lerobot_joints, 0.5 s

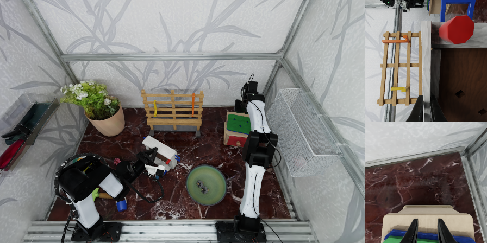R joints -8 137 133 -53 0 0, 590 -396 149, 55 -9 -83, -17 -99 0, 23. L joints -32 106 17 88 4 90, 328 75 133, 80 -61 -2, -1 1 -100, 7. Camera -111 -71 898, 63 1 -78, 0 -100 -1
{"right_j1.pos": -8.0, "right_j2.pos": 137.0, "right_j3.pos": 132.7, "right_j4.pos": -52.9, "right_j5.pos": -0.1, "right_j6.pos": 0.3, "right_grip.pos": 25, "left_j1.pos": -32.4, "left_j2.pos": 106.5, "left_j3.pos": 17.2, "left_j4.pos": 88.2, "left_j5.pos": 3.8, "left_j6.pos": 89.9, "left_grip.pos": 8}

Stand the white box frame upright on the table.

{"right_j1.pos": -8.0, "right_j2.pos": 135.5, "right_j3.pos": 129.7, "right_j4.pos": -51.0, "right_j5.pos": 0.1, "right_j6.pos": 0.3, "right_grip.pos": 24, "left_j1.pos": -32.4, "left_j2.pos": 106.9, "left_j3.pos": 17.4, "left_j4.pos": 88.5, "left_j5.pos": 3.4, "left_j6.pos": 89.9, "left_grip.pos": 33}
